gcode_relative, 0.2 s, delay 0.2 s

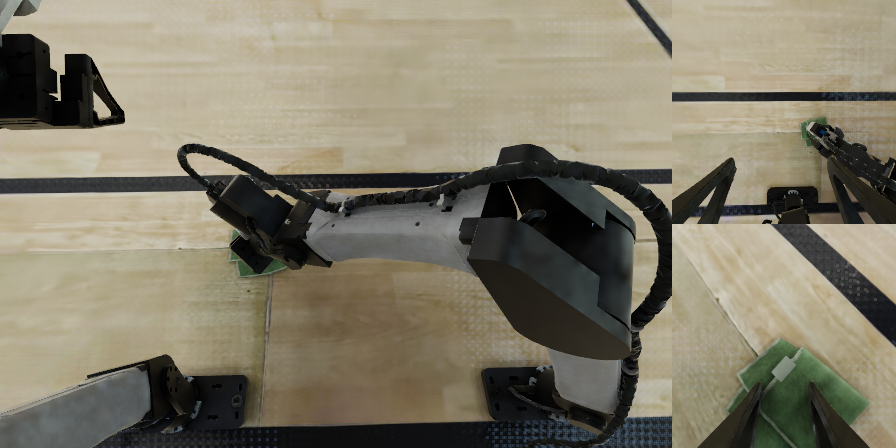R 259 194 22, 34 47 -81, 79 -62 -3, 48. L 274 320 312, 47 -1 -88, 0 -100 2, 93. Camera 17 49 551, 46 -2 -89, -2 -100 1

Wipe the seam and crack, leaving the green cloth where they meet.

T1 G91 G1 X-3.1 Y-39.7 Z0.4 A-1.6 B1.4 C0.1 S48.1
